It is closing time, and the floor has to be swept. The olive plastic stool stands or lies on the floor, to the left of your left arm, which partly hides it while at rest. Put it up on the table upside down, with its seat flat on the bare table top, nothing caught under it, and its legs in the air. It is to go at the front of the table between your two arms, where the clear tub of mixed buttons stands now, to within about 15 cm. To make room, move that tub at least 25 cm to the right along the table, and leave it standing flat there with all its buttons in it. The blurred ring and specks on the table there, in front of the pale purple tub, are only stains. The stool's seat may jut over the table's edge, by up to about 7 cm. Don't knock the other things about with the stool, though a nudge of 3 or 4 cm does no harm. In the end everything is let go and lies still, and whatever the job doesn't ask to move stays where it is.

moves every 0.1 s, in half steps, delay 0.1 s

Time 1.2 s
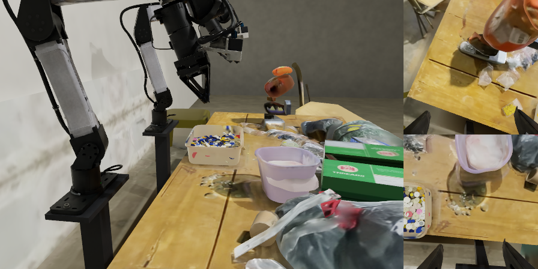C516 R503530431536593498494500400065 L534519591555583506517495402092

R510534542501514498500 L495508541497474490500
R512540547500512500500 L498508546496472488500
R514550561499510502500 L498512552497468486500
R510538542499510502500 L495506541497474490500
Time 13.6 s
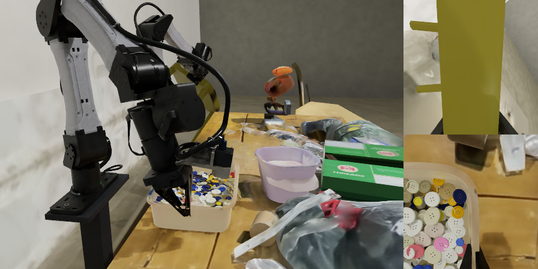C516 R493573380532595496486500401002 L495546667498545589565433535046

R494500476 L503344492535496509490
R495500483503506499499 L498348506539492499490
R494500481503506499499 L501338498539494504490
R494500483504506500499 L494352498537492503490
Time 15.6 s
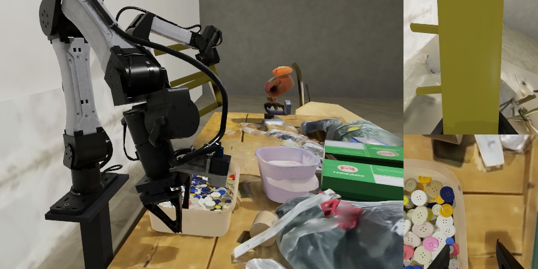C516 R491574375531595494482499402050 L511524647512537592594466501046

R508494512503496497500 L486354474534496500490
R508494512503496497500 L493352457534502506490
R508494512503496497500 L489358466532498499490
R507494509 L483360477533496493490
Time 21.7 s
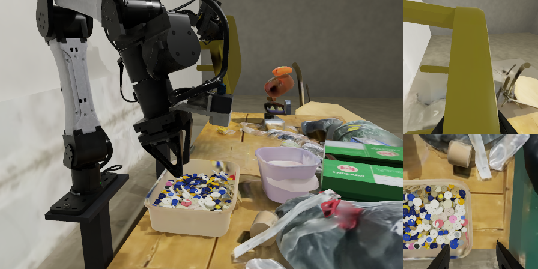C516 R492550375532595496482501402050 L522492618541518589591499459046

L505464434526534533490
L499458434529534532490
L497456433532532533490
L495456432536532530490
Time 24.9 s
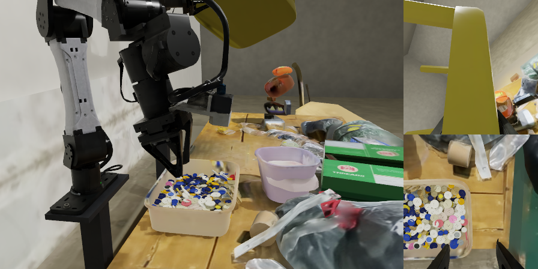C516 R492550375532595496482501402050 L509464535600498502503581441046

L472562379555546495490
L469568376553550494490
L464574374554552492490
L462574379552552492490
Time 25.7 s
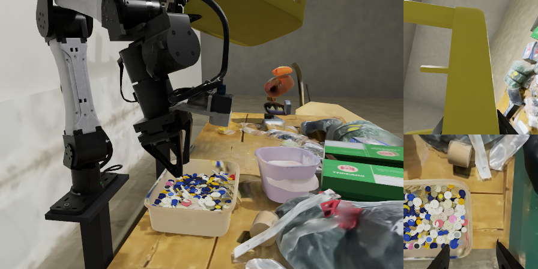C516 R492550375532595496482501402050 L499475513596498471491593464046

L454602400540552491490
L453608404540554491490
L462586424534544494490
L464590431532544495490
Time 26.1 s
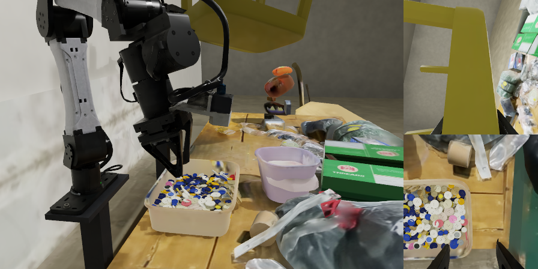C516 R492550375532595496482501402050 L494486503589500455487596474046

L462596437529544496490
L459614438529546496490
L464596448525540496490
L464596455522540499490
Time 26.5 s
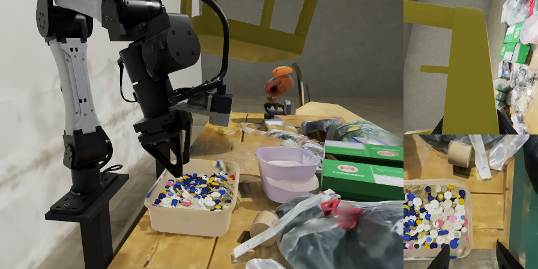C516 R492550375532595496482501402050 L491497496582505443483597484046

L466600460521538501490
L464614463520538503490
L471596470518534502490
L473598475516532504490
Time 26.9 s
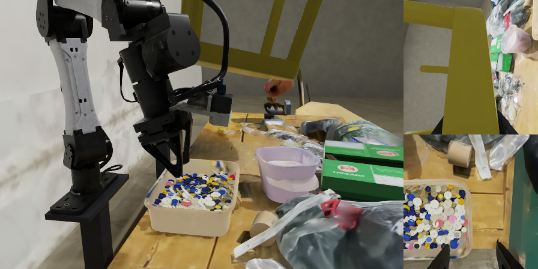C516 R492550375532595496482501402050 L487509491573510432479598492046

L475600480513530505490
L478612485515530506490
L485602490517524506490
L487592495515522506490
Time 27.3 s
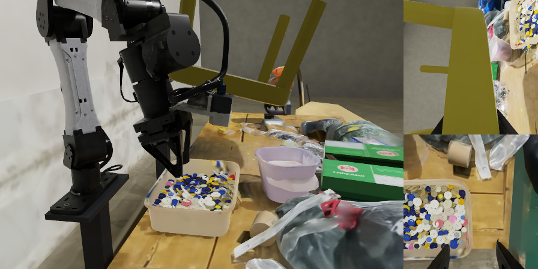C516 R492550375532595496482501402050 L484520489564515425475597497046

L488578498509518503490
L491572501508516501490
L494568504511514500490
L496562505511512500490
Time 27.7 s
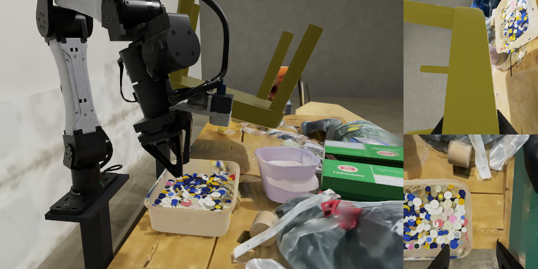C516 R492550375532595496482501402050 L482529488559518421471596500046

L495554507509510499490
L497546508509508499490
L497546508510508497490
L499544508508508496490
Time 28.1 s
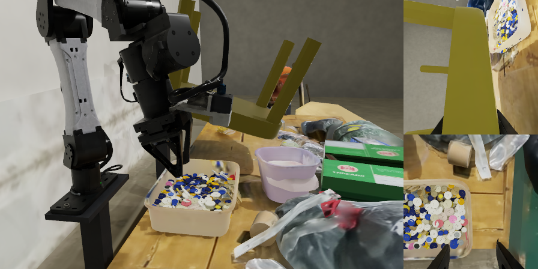C516 R492550375532595496482501402050 L482534489557520420470595502046

L499546508508508496490
L499544508510508497490
L499538508510506497490
L499530508508506496490
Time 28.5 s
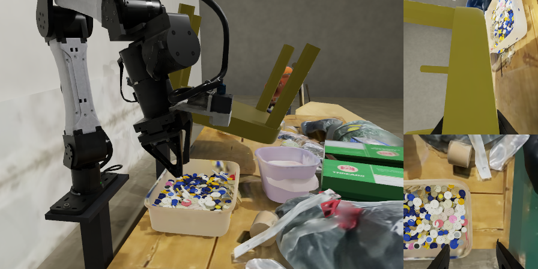C516 R492550375532595496482501402050 L481537489556520420469595502046

L501526509508506496490
L501526509508506496490
L501526509508506496490
L501526509508506496490
L501526509508506496490
L501526509508506496490
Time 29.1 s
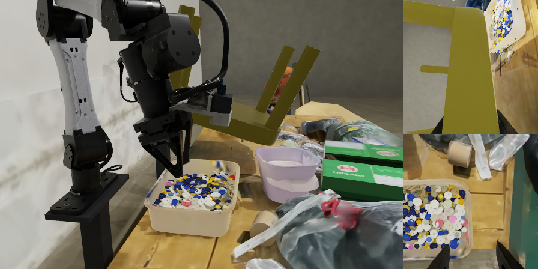C516 R492550375532595496482501402050 L481537489556520420469595503046

L499522508508506496490
L497508503504504495490
hold
L499494502
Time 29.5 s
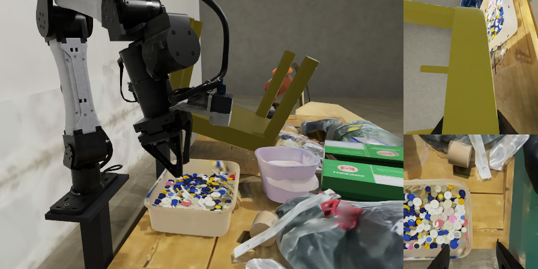C516 R492550375532595496482501402050 L482541490555523420469595506046

L499496502
L499496502
hold
hold
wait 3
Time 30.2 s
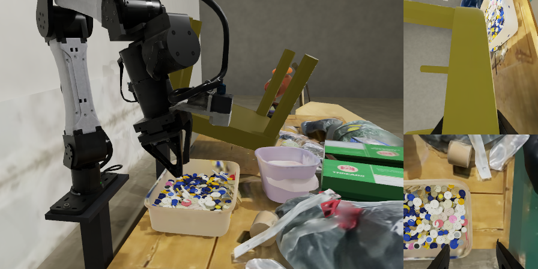C516 R492550375532595496482501402050 L481541490555523419470595507046

hold
L500496500
L508518501
L516540502496498499490
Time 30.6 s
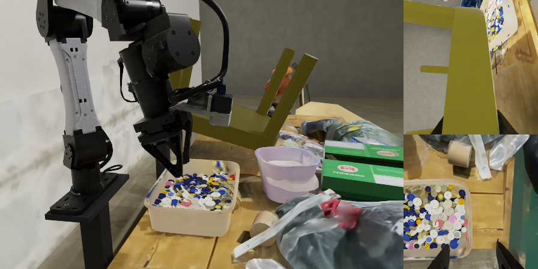C516 R492550375532595496482501402050 L482541490555522419471596506046

L525566503499498497490
L525586503507498498490
L516580504513500500490
L504566500512504502490
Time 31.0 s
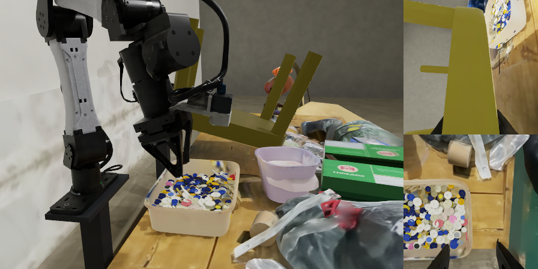C516 R492550375532595496482501402050 L486547491558516420473596499046

L500548496506504502490
L498534495504504501490
L497536497508504501490
L498538499508504501490
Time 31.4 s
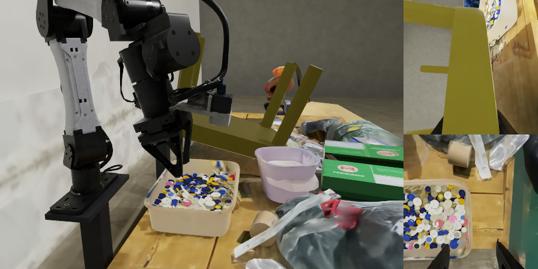C516 R492550375532595496482501402050 L486552490557517420472596500046

L498530499506504502490
L498532499506502502490
L500532500506502502490
L500532500506502502490
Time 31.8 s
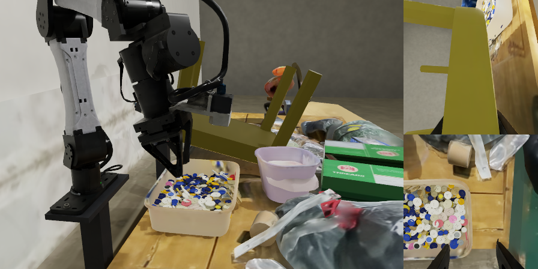C516 R492550375532595496482501402050 L486555490557516419473596500046

L499530502508502503490
L499528502508502503490
L500522500506502502514
L500520500504502501512
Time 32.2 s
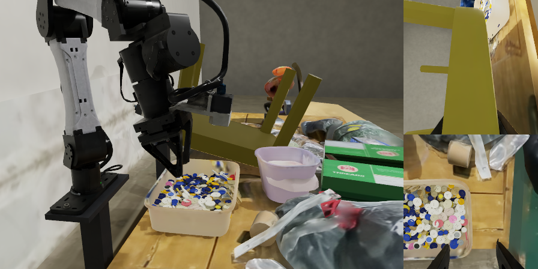C516 R492550375532595496482501402050 L486557490557517420473596501046

L500520500506502502510
L499536502511502506500
L499540504510502508500
L499540504509502510500
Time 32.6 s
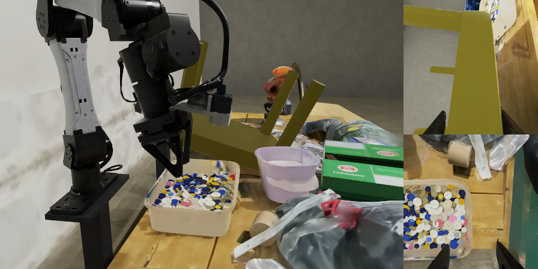C516 R492550375532595496482501402050 L486554490557513419476597499057

L497540503511502506500
L494538504514502503500
L494540504514502503500
L494540504512502507500
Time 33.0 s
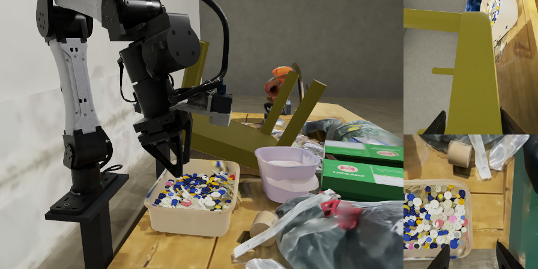C516 R492550375532595496482501402050 L486553490557512419478598499057

L496540505512502509500
L496540505510502508500
L494540504509502510500
L494542504511502510500
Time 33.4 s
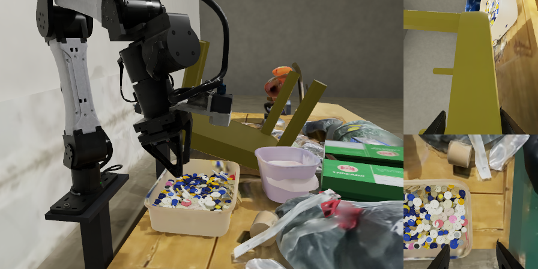C516 R492550375532595496482501402050 L486553490558511419480598499057

L494544504511502510500
L494542504511502510500
L494542504511502510500
L494542504509502510500
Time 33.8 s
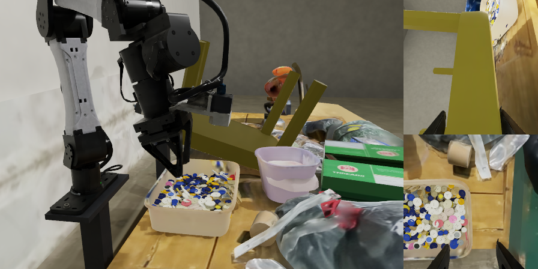C516 R492550375532595496482501402050 L486553490558511419480598499057

L494540504509502510500
L494542504511502510500
L494542504511502510500
L496542505511502510500
L494540504509502510500
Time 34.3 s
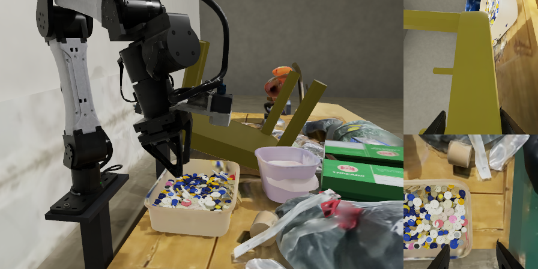C516 R492550375532595496482501402050 L486553490558512419480598500057

L494540504509502510500
L494540504509502510500
L494542504511502510500
L494542504511502510500
L500500500500500500500
hold
L500504500
L496516499504502506500
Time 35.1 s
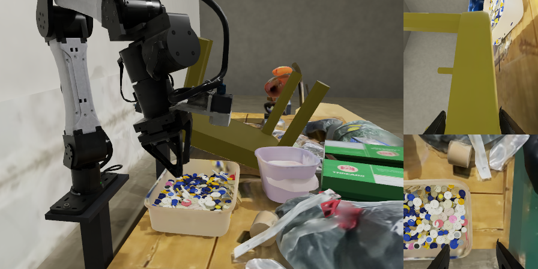C516 R492550375532595495482501402050 L487551490559509420483599498057

L494520498504504508500
L494518498503504510500
L492520497503504510500
L492520497503504510500
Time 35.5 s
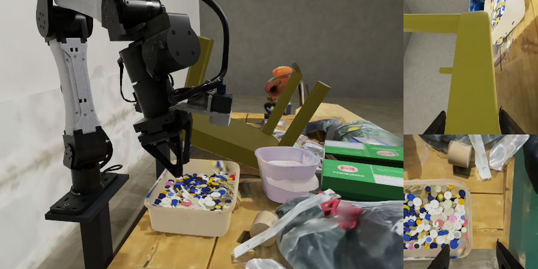C516 R492550375532595495482501402050 L487551490559508420484599498057

L493522495503504510500
L493522495503504510500
L491532497507498509500
L488542498512490509500
L487556495517478506500
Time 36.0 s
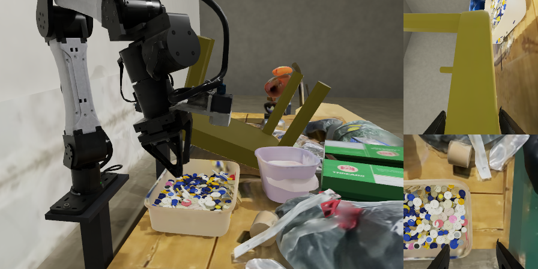C516 R492550375532595495482501402050 L487551491561508421484599498057

L486568493518470504500
L489572494516464504500
L493574502512458502500
L498572506506454502500
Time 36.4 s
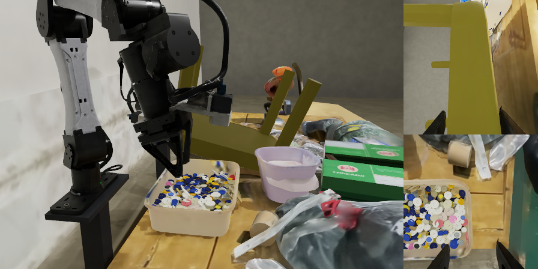C516 R492550375532595495482501402050 L483558488570513430487599506057

L500574511504454501500
L503570514500458500500
L505568517498462499500
L504564518499472502500
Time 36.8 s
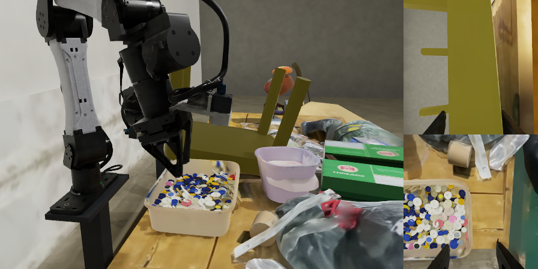C516 R492550375532595495482501402050 L482566487583512445489599506057

L503558516499482504500
L503554516500490504507
L500556511503494503507
L499552508505496504513
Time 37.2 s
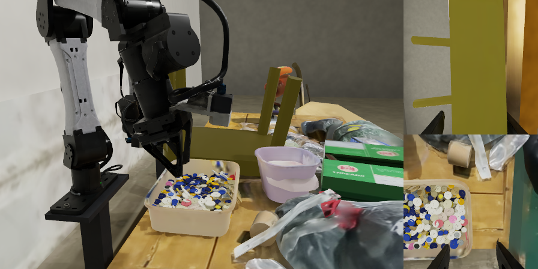C516 R492550375532595495482501402050 L483571488587512452490599505062

L497550508505498504510
L497550508505498504514
L497552508507500505510
L497550509505500504505
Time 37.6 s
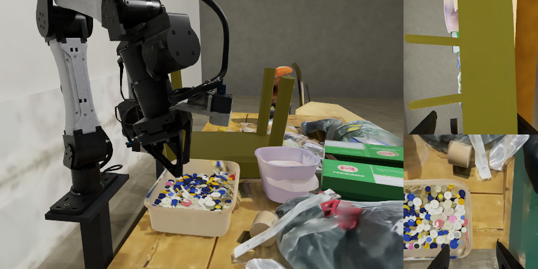C516 R492550375532595495482501402050 L483574488588512454490599505080

L497554509507502505510
L496560511509502505510
L497554509509502505505
L497550509507504505500
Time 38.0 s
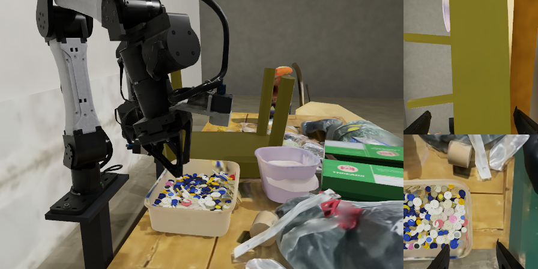C516 R492550375532595495482501402050 L483575488588511455489599504091

L496546511507504505500
L496548511509504503500
L496546511511504504500
L496546511511504504500
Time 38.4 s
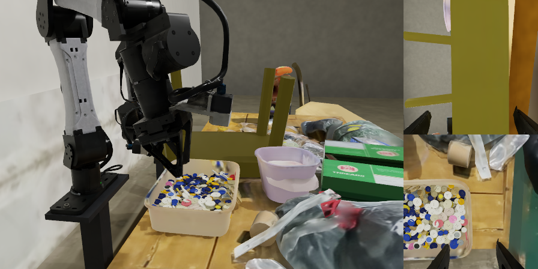C516 R492550375532595495482501402050 L483576488588511455489599502091

L496546511511504504500
L496544511511504504500
L496544511511504504500
L496544511509504503500
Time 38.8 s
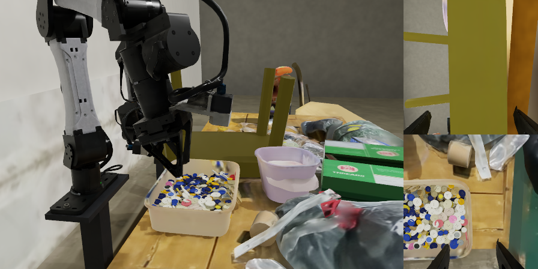C516 R492550375532595495482501402050 L483576488588511455489599503091

L496542511509504503500
L496544511511504504500
L496546511511504504500
L496544511511504504500
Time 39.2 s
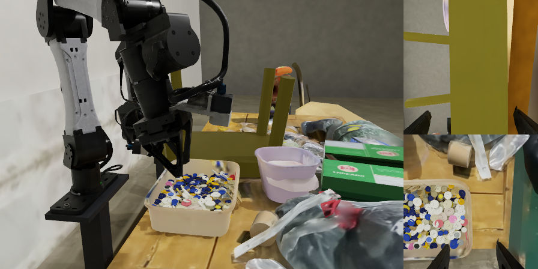C516 R492550375532595495482501402050 L483576488588511455489599503091

L496542511509504503500
L496542511509504503500
L496544511509504503500
L496544511511504504500
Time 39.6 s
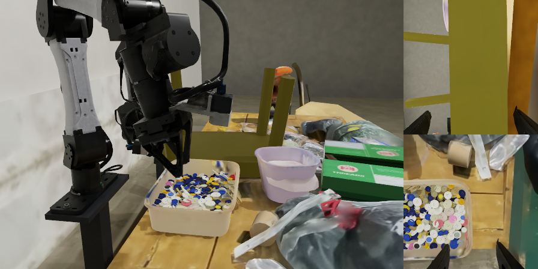C516 R492550375532595495482501402050 L483576488588511455489599502091

L496544511511504504500
L496544511511504504500
L496542511509504503500
L500500500500500500500
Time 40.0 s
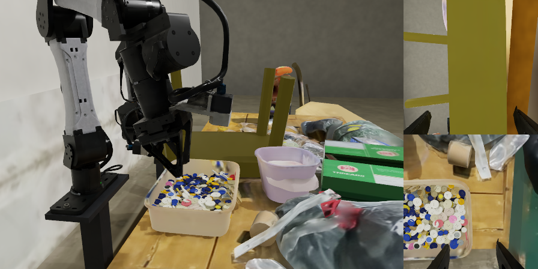C516 R492550375532595495482501402050 L483576488588511455489599503091

hold
L499508502
L499518504506502502500
L499522504506502502500
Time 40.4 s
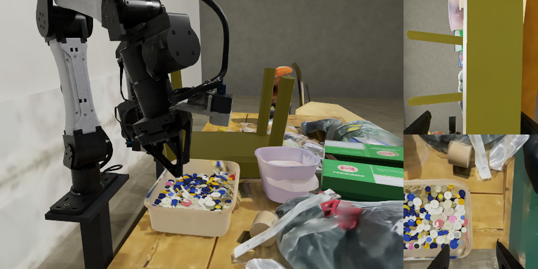C516 R492550375532595495482501402050 L483573487589509455490599501091

L499520504
L499520504
L499532504505502504500
L497544503506502507500
L497556503507502509500
L496564505505502510500
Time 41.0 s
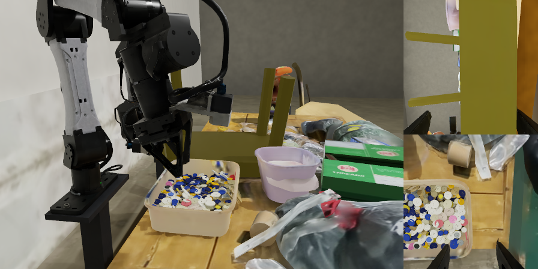C516 R492550375532595495482501402050 L483575487589510456490599503091

L495560507503504510500
L495558507504504508500
L480550501505510508500
L463544497506514507500
